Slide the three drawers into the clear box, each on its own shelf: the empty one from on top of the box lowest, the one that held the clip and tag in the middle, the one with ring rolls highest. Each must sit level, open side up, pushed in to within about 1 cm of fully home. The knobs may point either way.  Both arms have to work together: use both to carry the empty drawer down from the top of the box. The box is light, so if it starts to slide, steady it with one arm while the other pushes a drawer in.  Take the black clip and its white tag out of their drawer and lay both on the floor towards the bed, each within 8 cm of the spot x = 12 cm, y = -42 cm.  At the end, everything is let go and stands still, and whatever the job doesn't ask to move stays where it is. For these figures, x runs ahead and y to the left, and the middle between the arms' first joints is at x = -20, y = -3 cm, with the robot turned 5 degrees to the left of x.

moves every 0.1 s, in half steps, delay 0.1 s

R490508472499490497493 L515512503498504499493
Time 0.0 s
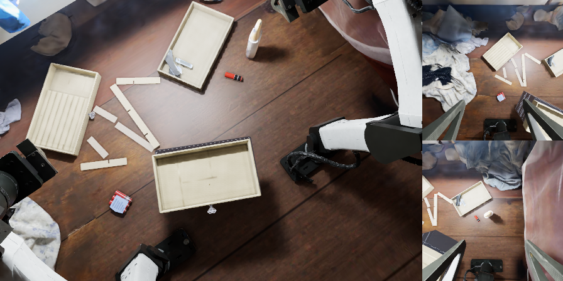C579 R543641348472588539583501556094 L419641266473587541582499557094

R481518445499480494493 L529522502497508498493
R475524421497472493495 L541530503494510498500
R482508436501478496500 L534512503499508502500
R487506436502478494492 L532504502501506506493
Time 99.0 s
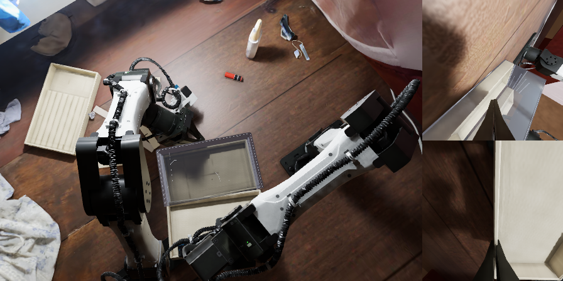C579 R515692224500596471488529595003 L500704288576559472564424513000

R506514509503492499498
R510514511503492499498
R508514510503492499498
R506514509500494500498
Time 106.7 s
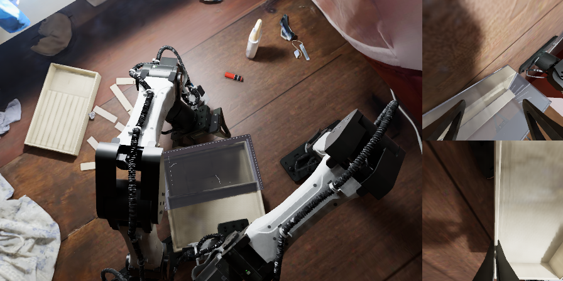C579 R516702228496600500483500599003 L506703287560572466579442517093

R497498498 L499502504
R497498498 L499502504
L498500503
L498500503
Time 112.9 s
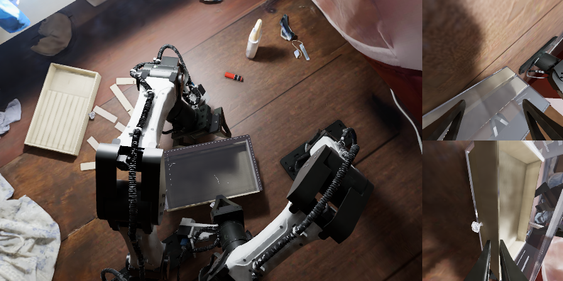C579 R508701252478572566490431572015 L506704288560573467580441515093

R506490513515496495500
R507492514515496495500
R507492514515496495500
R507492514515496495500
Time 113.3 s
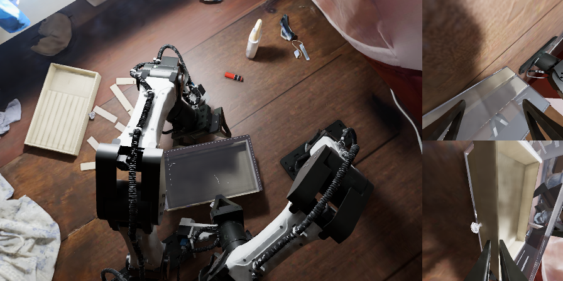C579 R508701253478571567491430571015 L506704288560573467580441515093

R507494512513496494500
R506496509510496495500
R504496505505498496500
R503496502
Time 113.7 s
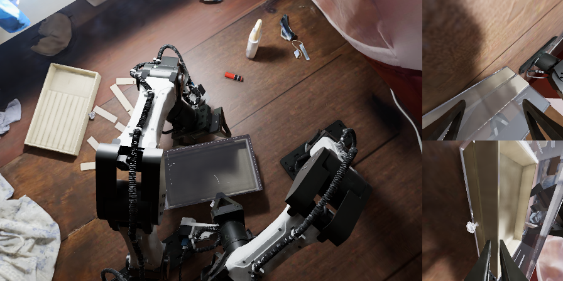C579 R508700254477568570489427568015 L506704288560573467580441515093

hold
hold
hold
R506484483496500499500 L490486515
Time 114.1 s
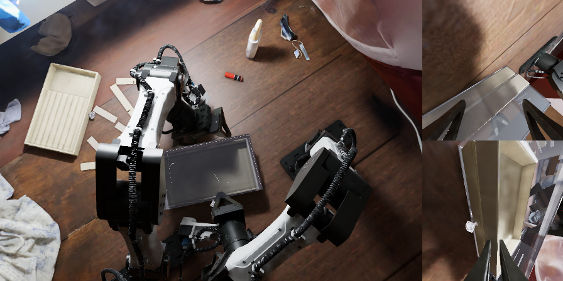C579 R509700254478567570488426567015 L506704288560573467580441515093

R510468466491500499500 L481470533
R516454453479500499500 L459466530497490508494
R519450448468500501500 L434480510491480518494
R530448458453502498500 L416496483483468527487
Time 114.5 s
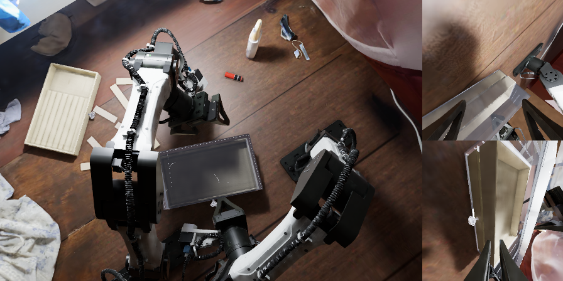C579 R510696251477568570485427566015 L504697296561575475579440512090

R534440463442502498500 L408492476484462532491
R535434465435500498500 L405482474489458536487
R536440466431498496500 L404480475490458537491
R537452472432498494506 L402486479492456538486
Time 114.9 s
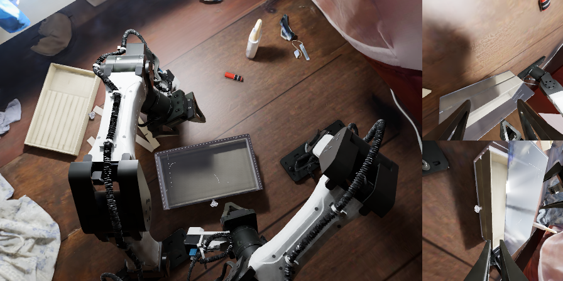C579 R514686248476581554486442580015 L490695296556581483582450529074

R535458472431496493506 L402496479490456537491
R519474472446496496500 L428504479490468529495
R514470475443496499505 L425506482493468529495
R514468478441494499505 L419508481495466530495
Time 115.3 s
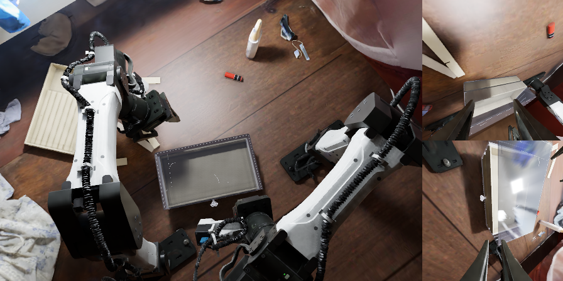C579 R520678249479591535484461591021 L477692295546588492580462545062

R509470479444496502500 L428508482494470527500
R507458478440494504500 L417508484496468528500
R508458477440492504500 L413510484498468529500
R506464476443492503500 L418512482499472528500
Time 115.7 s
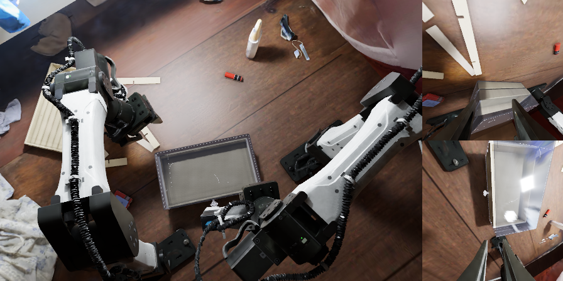C579 R523673252482596519484478596024 L466692294538592497577470557059

R501472469452492507500 L410510480498468529492
R495484461464490508500 L407510482499468531492
R489492459471490507500 L416512483499470528500
R485492461473492509500 L409512481499468531500
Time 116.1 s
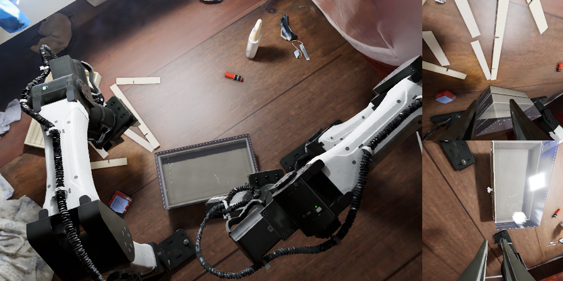C579 R526670253483598508484489598024 L455692292530596501571477566052

R482492462475494510500 L407510482498468532500
R481490464476496511500 L413510484499470531500
R481490466478496512500 L408508483499468531493
R481490471481498511500 L404508483499466531493
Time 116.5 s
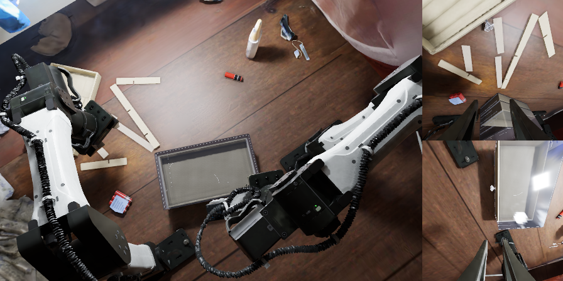C579 R526671252485599504482493598024 L441692290518598506562484577050

R483492479486500510500 L411506483499468531500
R484494485490500508500 L407506482499468531495
R489498491497500505500 L403506484500466533495
R493498496 L409504486501468532500
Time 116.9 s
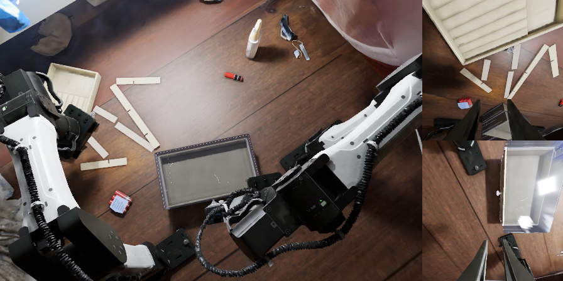C579 R524670249481598497481500598024 L429693288507599507551490585042

L402506486500466533500
L399506487500464533500
L407506489499468531500
L407516492500470529495
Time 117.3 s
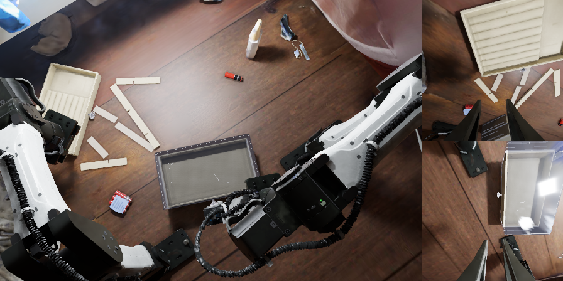C579 R524669248480598496481500598024 L417693285496600508539495592041

L413524498500476526495
L418530501499478523500
L435532501495482518500
L444532502496486517500
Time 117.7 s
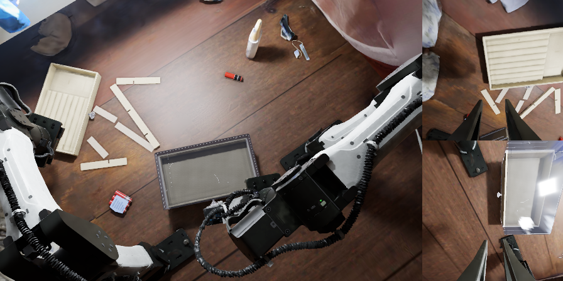C579 R524669248480598496481500598024 L408694284487599508531496595037

L448530502497488515500
L448528502497488515500
L452530500496488514500
L457530500495488511500
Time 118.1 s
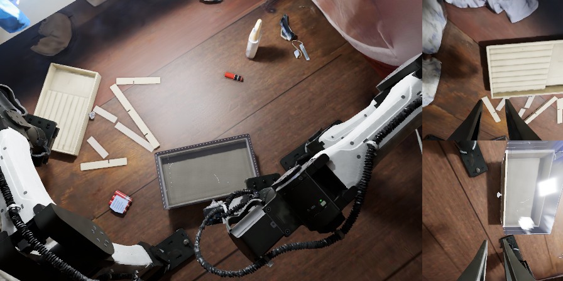C579 R524669248480598496481500598024 L404696285484598508528497596037

L458528499497490512500
L458528499497488512500
L457526500497490512500
L462526499495490511500
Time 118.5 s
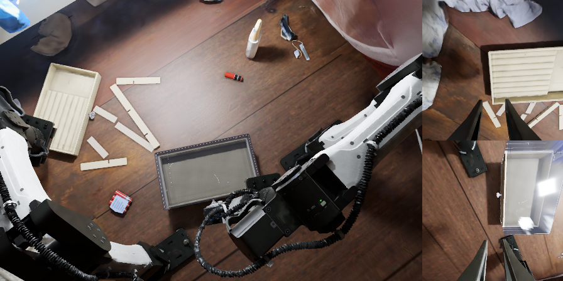C579 R524669249480598496481500598024 L401698285483598508526497596037

L468524498495492511500
L472518499496492509500
L472514499496492509500
L475516498496492509500
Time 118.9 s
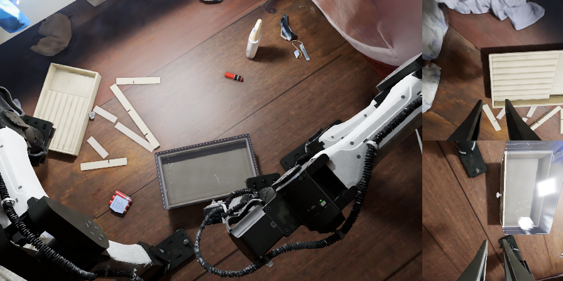C579 R524669249480598497481499598024 L400699285482598507526497597037

L473516497496492509500
L478514497497494508500
L485510497497494505500
L494504498
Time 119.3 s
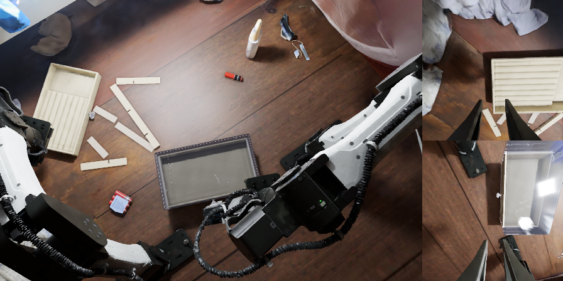C579 R524669249480598497481500598024 L398700285479598506524499597037

hold
hold
hold
hold
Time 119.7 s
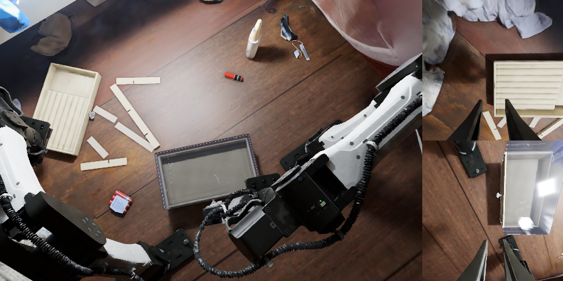C579 R524669249480598497481500598024 L397701284478597504522500598037

hold
L502512501
L502522501
L502534501
L504542498
L507542493
L507538493
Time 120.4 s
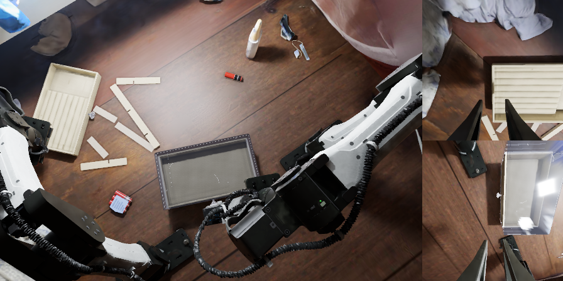C579 R524669249480598497481500598024 L396704285477597505522500598037

L508534495
L509532494
L510532492
L510530492
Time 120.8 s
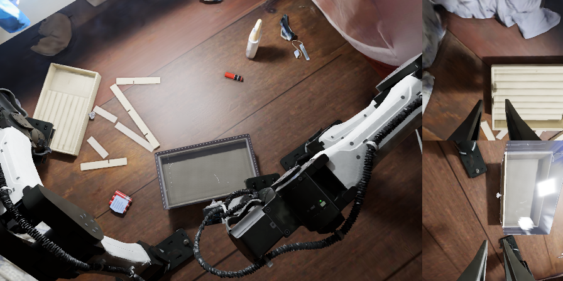C579 R524669249480598497481500598024 L396707285477597506522500598037

L508530491498498499500
L508526491
L509522489
L508516491
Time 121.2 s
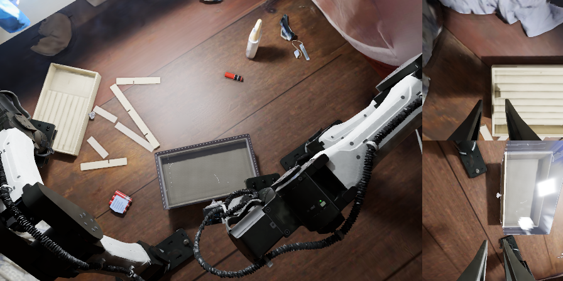C579 R524669249480598497481500598024 L396709285477597506521499598037

L508516491
L509516489
L510516488496500495500
L509514489496500495464
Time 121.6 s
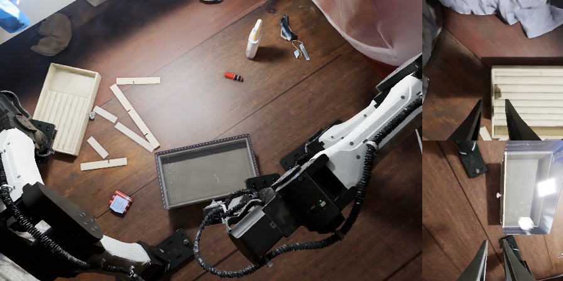C579 R524669249480598497481500598024 L396710285476597506521499598037

L506508494498500496464
L505504496498502499485
L505504496
L505504496
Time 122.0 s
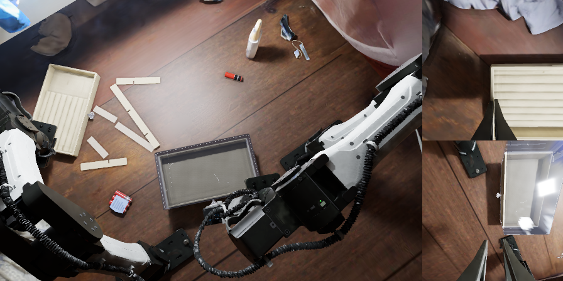C579 R524669249480598497481500598024 L396710285477597505521500598003

L505504496
L505504496
L505504496
L503504495
L503504495
L505504496
L505504496
L505504496
L503504495
L503504495
L503504495
L505504496
L505504496
L505504496
L504482493
L505460492
L505436492
L506414494
L506418494
L500426500
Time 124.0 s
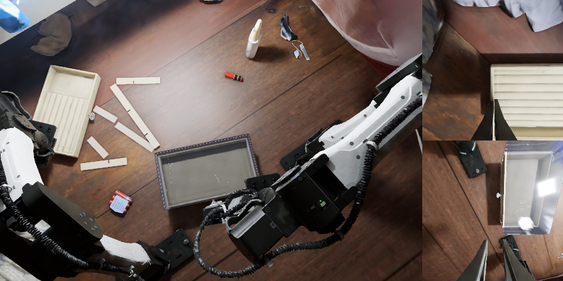C579 R524669249480598497481500598024 L397709284479598503521502598003

L496432507508500505499
L492434509510500507499
L492436512509502508499
L492436512509502508499
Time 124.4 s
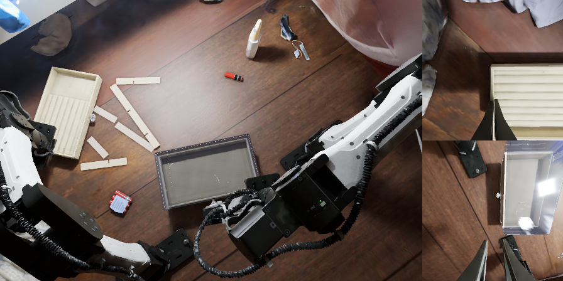C579 R524669249480598497481500598024 L398707282481598501521503598003

L490442515511502509499
L487456513511500509499
L492480509507500504499
L497500505
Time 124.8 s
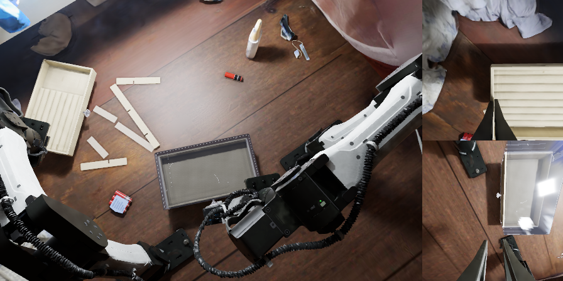C579 R523669249480598497481500598024 L397699284477597505521500598003

L499508504
L499508504
L498508503
L498508503
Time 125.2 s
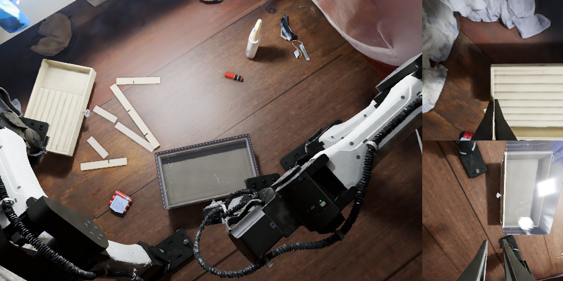C579 R523669249480598497481500598024 L397699283477597505521500598003

L499506504
L499506504
L498508503
L499508502
L501508503
L519484489500514500499
L538462475500526500499
L557442461501536498499
L570422448501540498499
L580418447499542497499
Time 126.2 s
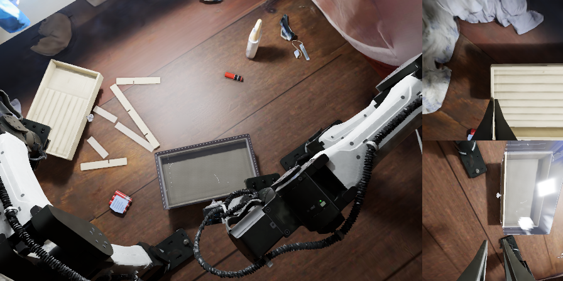C579 R523669249480598497481500598024 L400694281477597507531501595003

L588428445499544494499
L600450446494546491499
L608464448492548490499
L587482461493536488499
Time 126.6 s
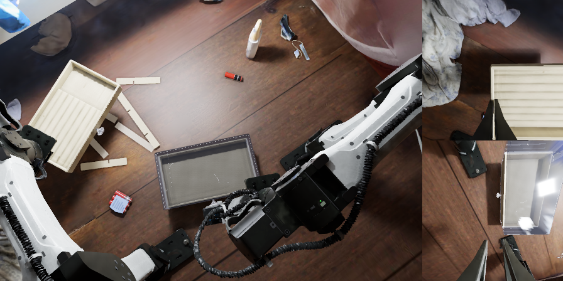C579 R523669249480598497481500598024 L409681276476596513549500587003

L590492465495534490499
L596498467497536491499
L586502470497530491499
L593496470498532492499
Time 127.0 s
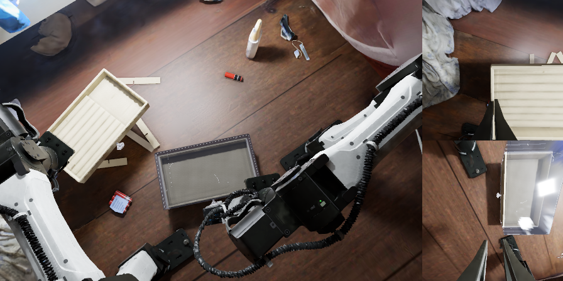C579 R523669249480598497481500598024 L420678273480597515564501577003

L594496473497534493499
L588504471497530493499
L592504469497530491499
L593504467495530492499
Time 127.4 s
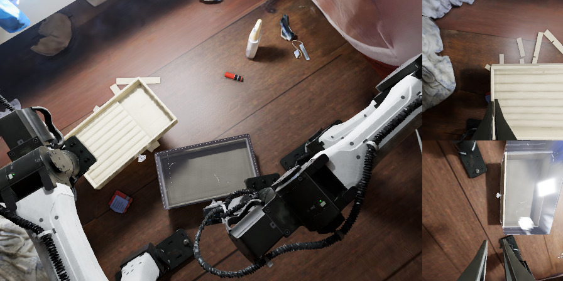C579 R523669249480598497481500598024 L431676272483597519575501566003

L586506470495528492499
L592506469495530492499
L594506466495530492499
L586508468495526492499
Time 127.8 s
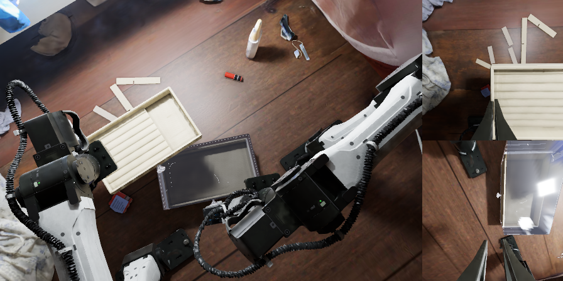C579 R523669249480598497481500598024 L442675271486597522585501553003

L590508465495528492499
L590510465494528494499
L574512467493522493499
L569516457493514493499
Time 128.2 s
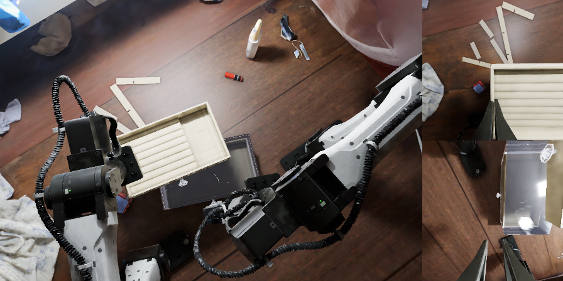C579 R523669249480598497481500598024 L454674271490596524593500537003

L565518452494508494499
L554518454493506496499
L546518451493504496499
L534522455494500498499
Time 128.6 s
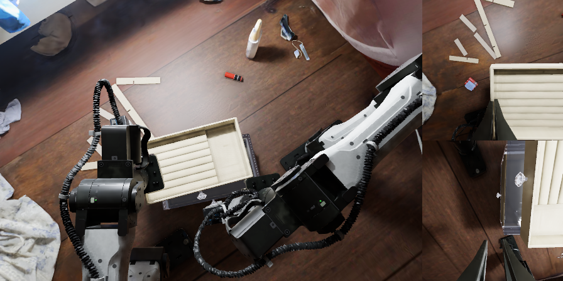C579 R523669249480598497481500598024 L466674268495597525597498525003

L537524455494502498499
L525520459494500498499
L514518464494496501499
L510518466494496501499
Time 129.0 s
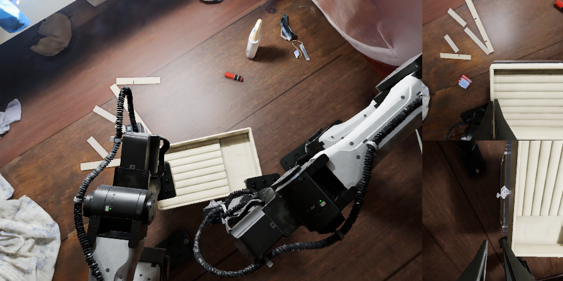C579 R523669249480598497481500598024 L472675265498597525598497520003

L513518465493498503499
L510518466493498503499
L507518467495498504499
L506520466495498504499
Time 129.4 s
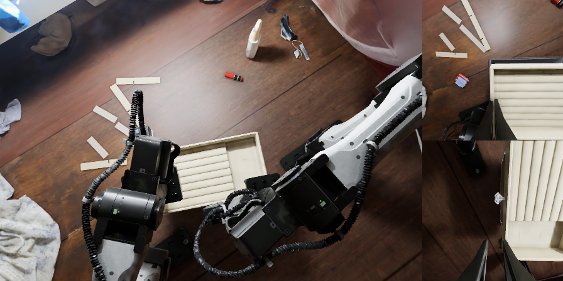C579 R523669249480598497481500598024 L476676263499597525598496518003

L505518467495496504499
L500516471495496504499
L495516475495494504499
L489516476495494504499
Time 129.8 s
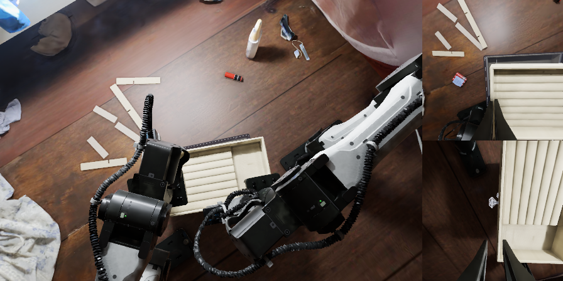C579 R523669249480598497481500598024 L478676262499597525599496517003

L489516476495494504499
L489516476495494504499
L489514476495496504499
L491510480
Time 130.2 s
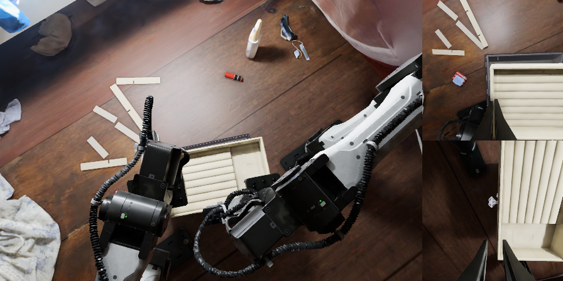C579 R523669249480598497481500598024 L477677261499597524598497518003

L496506488
L499504494
hold
hold
